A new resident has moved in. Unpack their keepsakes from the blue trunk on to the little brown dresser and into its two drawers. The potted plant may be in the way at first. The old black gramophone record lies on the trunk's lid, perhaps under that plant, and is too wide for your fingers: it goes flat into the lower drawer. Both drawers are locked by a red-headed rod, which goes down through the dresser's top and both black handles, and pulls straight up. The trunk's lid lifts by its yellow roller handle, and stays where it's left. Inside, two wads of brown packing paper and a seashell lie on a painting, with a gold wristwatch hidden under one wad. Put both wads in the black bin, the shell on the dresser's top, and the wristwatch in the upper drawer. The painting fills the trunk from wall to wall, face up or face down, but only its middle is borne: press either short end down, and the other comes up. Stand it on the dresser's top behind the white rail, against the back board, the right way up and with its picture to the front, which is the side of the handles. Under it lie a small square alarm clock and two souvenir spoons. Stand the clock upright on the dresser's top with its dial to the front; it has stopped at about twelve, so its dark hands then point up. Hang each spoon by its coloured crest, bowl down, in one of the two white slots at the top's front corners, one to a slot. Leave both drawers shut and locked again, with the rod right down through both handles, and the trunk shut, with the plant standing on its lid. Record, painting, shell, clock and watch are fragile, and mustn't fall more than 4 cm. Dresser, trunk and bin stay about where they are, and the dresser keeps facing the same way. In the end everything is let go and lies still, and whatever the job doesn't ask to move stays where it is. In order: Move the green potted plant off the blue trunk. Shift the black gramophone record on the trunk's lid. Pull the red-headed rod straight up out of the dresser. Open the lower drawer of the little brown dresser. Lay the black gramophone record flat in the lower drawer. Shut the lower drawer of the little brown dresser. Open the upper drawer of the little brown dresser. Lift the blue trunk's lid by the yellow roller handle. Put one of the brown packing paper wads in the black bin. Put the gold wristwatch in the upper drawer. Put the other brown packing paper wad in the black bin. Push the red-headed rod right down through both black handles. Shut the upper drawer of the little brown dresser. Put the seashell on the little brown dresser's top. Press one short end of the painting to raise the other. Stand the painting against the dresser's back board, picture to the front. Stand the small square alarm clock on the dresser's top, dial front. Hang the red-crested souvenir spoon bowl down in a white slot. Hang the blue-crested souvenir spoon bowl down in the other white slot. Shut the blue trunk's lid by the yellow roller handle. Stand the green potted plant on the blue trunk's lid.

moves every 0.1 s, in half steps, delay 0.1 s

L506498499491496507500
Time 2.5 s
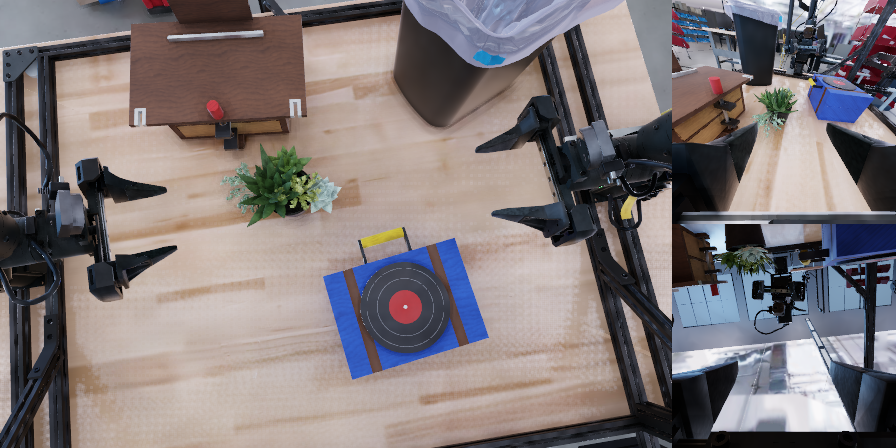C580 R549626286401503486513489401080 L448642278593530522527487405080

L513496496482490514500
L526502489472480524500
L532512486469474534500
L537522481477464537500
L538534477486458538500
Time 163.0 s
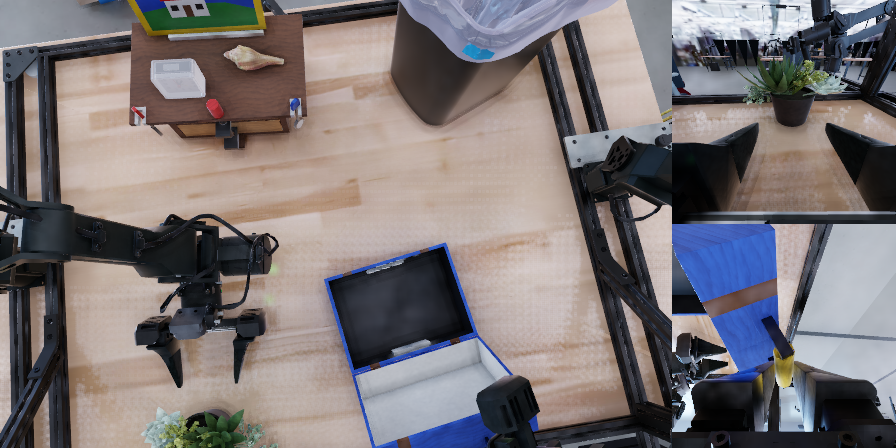C580 R538626205442580482528499404015 L456665221507520402400499493078

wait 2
R495486520498500500490 L501502494
R488476541496500499490 L500502488
R481466566492500499490 L497504479
R479464580492498497490 L497504477
R475472591492498497490 L499506476
R472482595492500497490 L499506476
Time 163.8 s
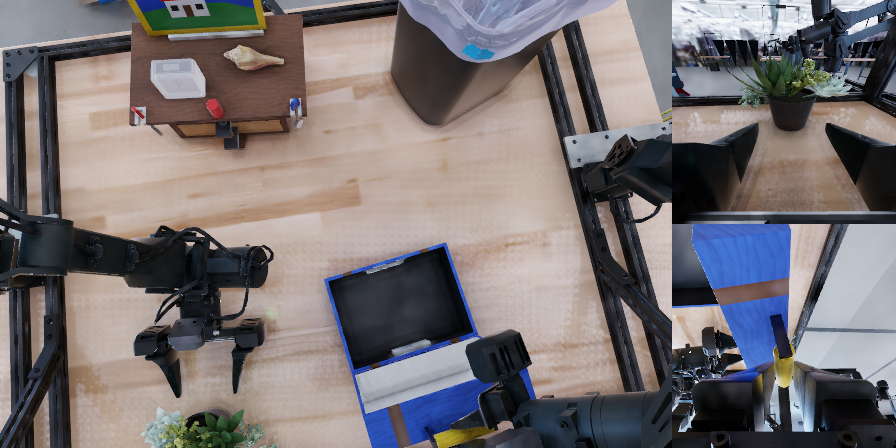C580 R533618221443579476529492405015 L456666216506520402400499493078

R472496595492500497490 L500508472
R472506595492500497490 L502506470
R471518593492500499490 L503506466
R471530591492498497490 L503508464
R474542587492498497490 L503508462
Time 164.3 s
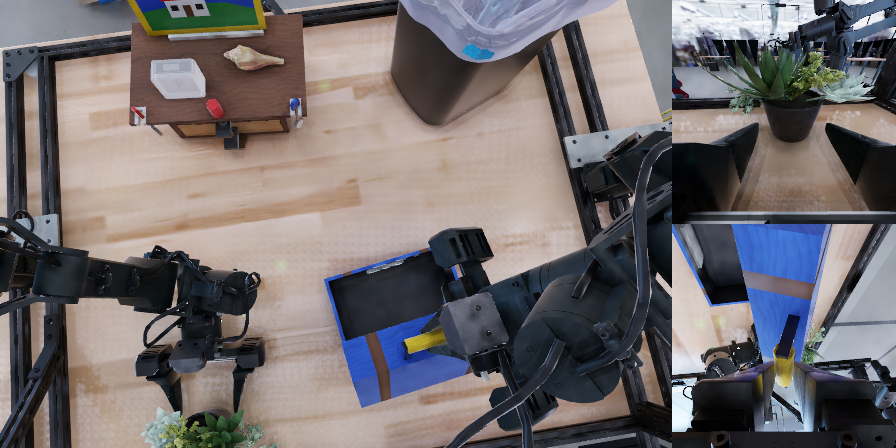C580 R526619245445578470528484405015 L456668208506520402400499494078

R474550583492500497490 L503508462
R478562574490500497490 L503506466
R478570570490498497490 L504506468
R479578560490498497490 L503504482500500498492
R483582550492498497490 L503502494500500498492
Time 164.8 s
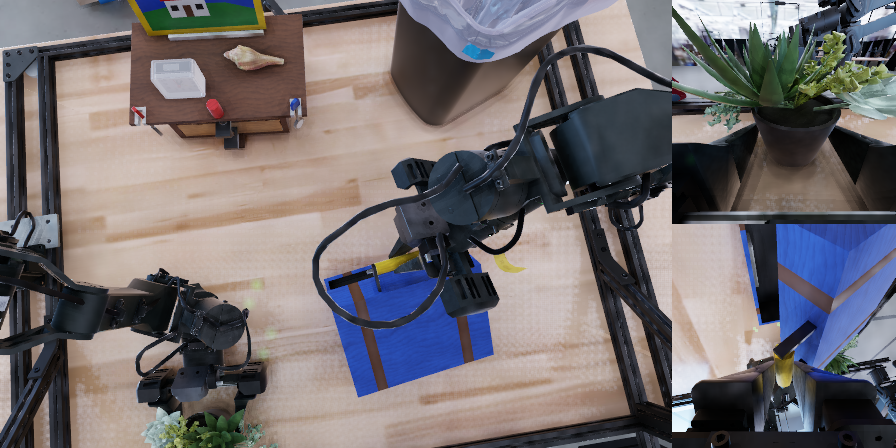C580 R520634264447577464527475407015 L457670200506520402400499494076

R487572535492498497490 L502500500500500500484
R491562523492498497490 L502498500500500500484
R494544513 L500500500500500500484
R497532508496500499490 L500500500500500500484
R497526504 L500500500500500500484
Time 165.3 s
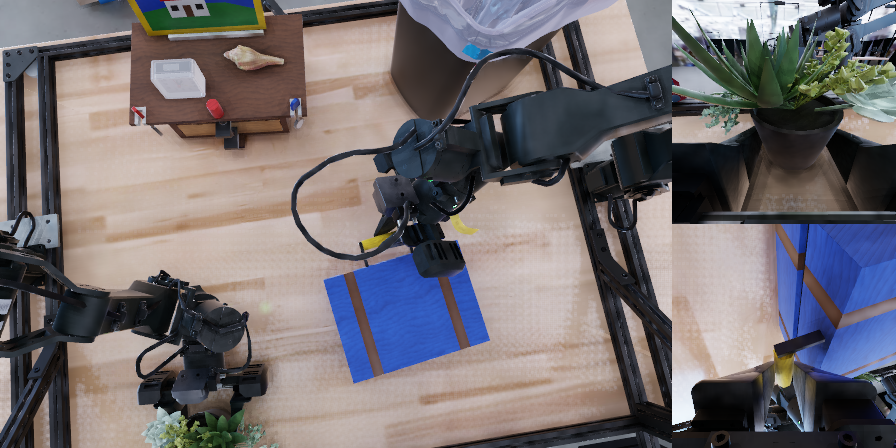C580 R518649270448576460527471408015 L457670200506520402400500494064

R497526504496500499490 L500500500500500500492
R500516500498498500520 L500500500500500500492
R500504498498498500520 L500500500500500500492
R502504498500500498515
hold
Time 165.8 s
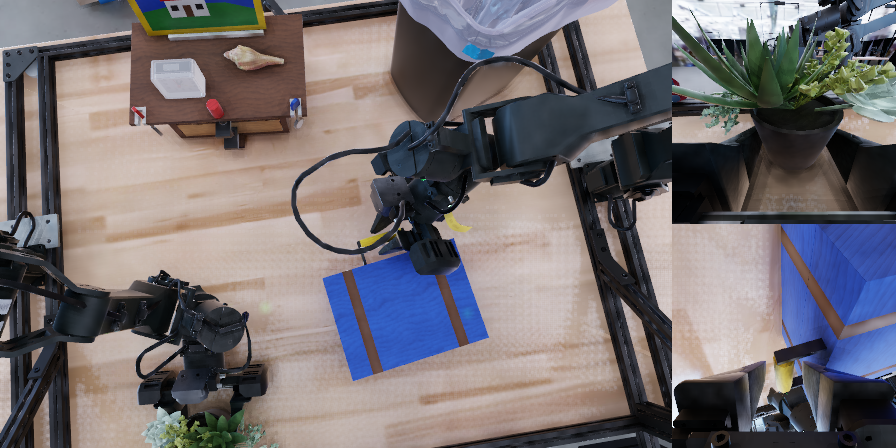C580 R518652270449575458528469409033 L457670200506520402400500494064

hold
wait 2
L500482500
L500464500
L500458500
L498462498
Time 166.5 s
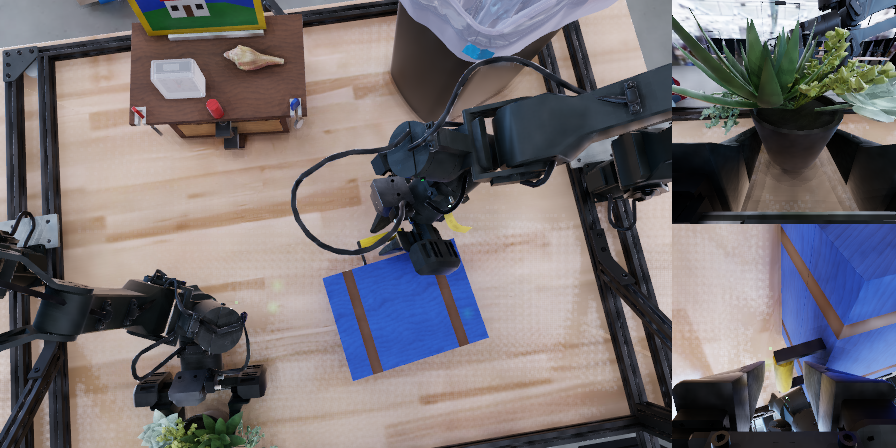C580 R518652270449575459527469409033 L457665201506521402400499494064

L500478500
L500492500
hold
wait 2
R514482512 L516486512500494500490
R529466522 L535472525500488500490
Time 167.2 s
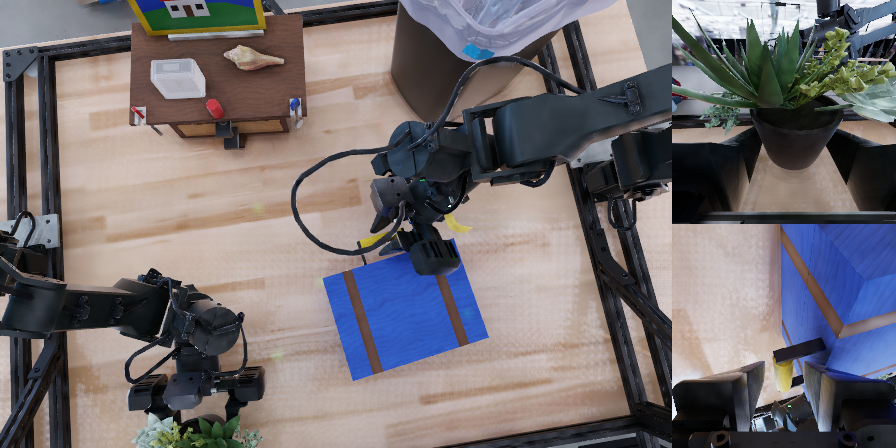C580 R519651271449575459527469409033 L458662201507521402400499493064

R556462530508504497500 L557454540500480498490
R576466535517508496500 L570448550500474500490
R599482542525510493500 L579444556500472500490
R612494548531512494500 L581446558500472500490
R610504548531512494500 L583448558500472498490
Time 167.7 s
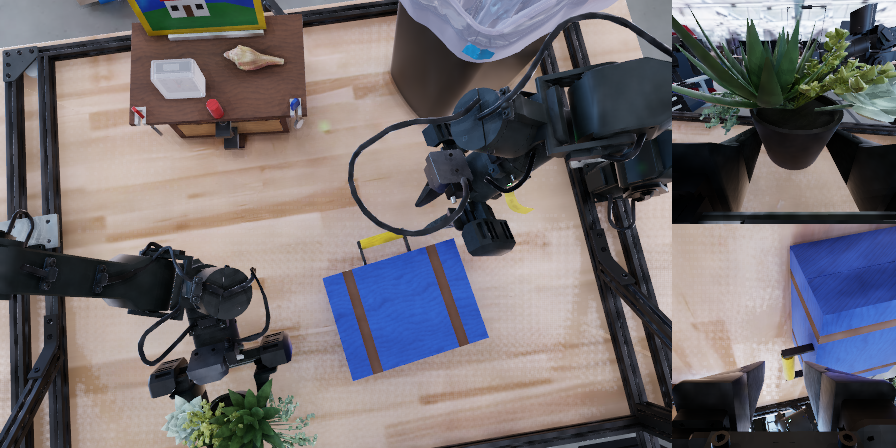C580 R539643280449582474521482404033 L475649213527521406404499472064

R599508546529512496500 L582450560500472500490
R574510537521508497500 L586454561500472500490
R552508530516506498500 L589456559500474498490
R526504514508502499500 L589462559500476498490
R508502503 L591468559500478500490
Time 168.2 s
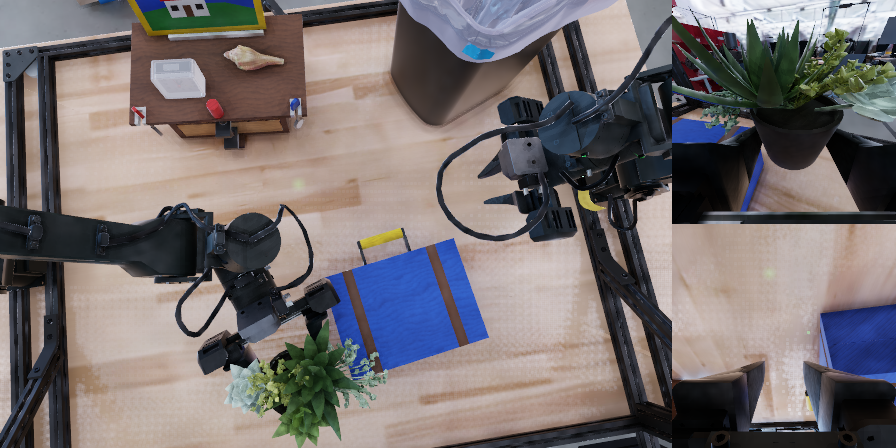C580 R556644288450586492515499401033 L497639228549521415413500450064

L593474558500480500490
L593478558500482500490
L593484556500486500490
L593488554500490498490
L575502543
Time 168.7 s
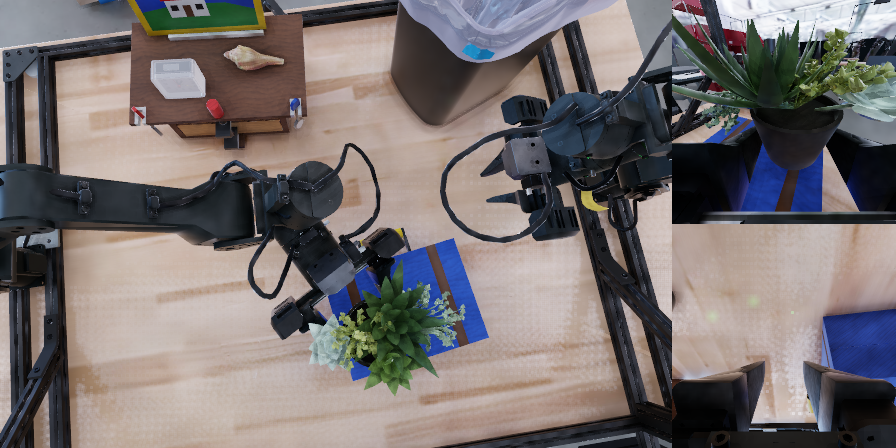C580 R556644288450586492515499401033 L521635243560521423421500439064

L558512534
L532526519
L513532506
L502530498
L500526498
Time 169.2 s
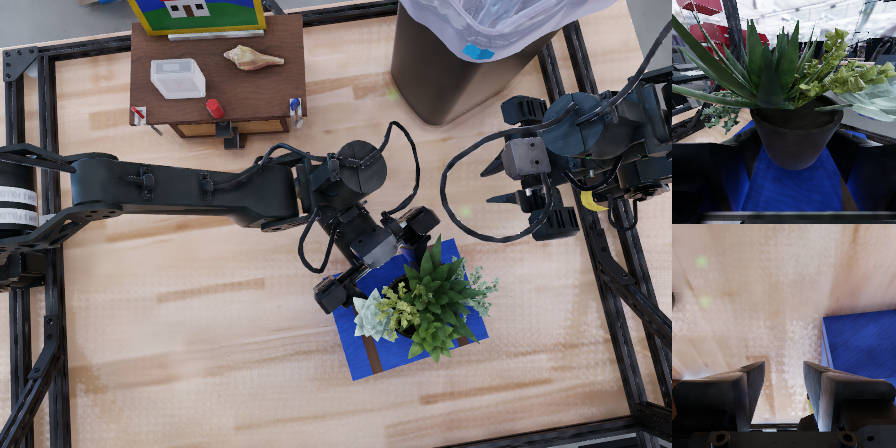C580 R556644288450586492515499401033 L528641247561521423422500438064

L500512498500498500516
L500504500500498500516
L502500502500500500512
hold
hold
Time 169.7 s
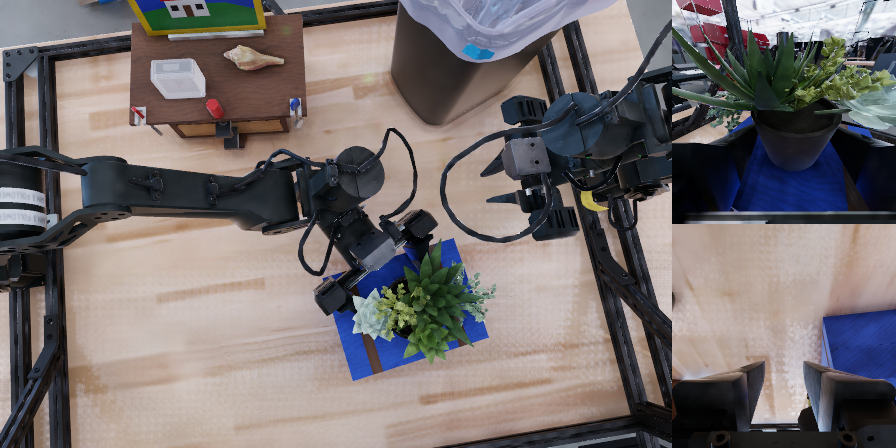C580 R556644288450586492515499401033 L528642247561521423422500438078

hold
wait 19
L485496520
L468490538
L456486554
L449486558
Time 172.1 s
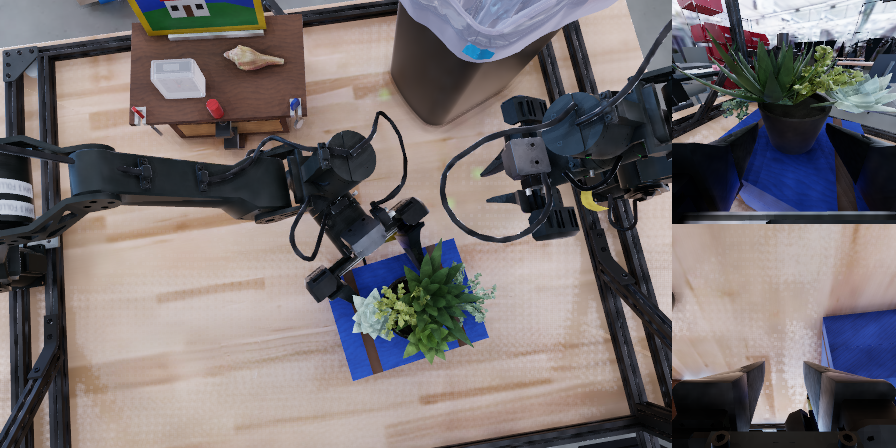C580 R556644288450586492515499401033 L523641254561521424422500437079

L447484559
L449484561
L457488550
L464490539
L483496520
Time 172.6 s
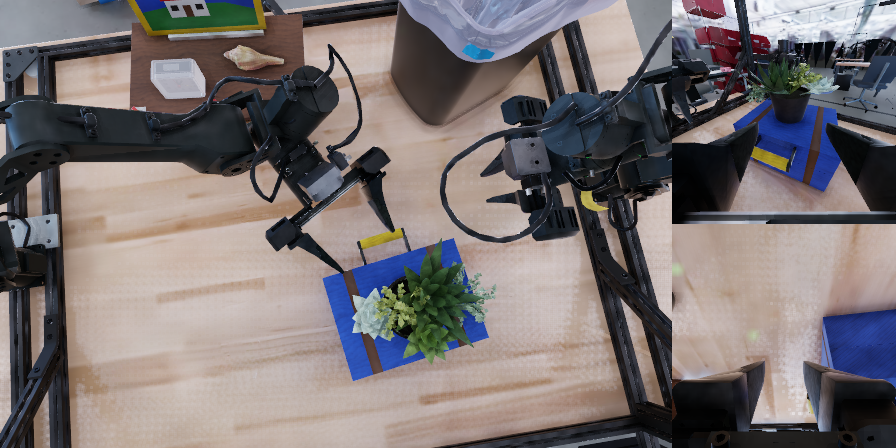C580 R556644288450586492515499401033 L512637267561520424422500437079

L493498507
hold
hold
hold
hold
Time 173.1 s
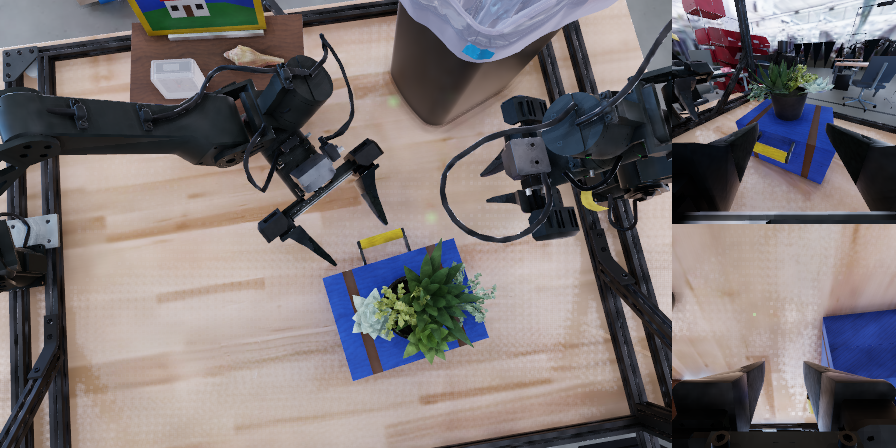C580 R556644288450586492515499401033 L511636268561520423422500438079

hold
hold
hold
hold
hold
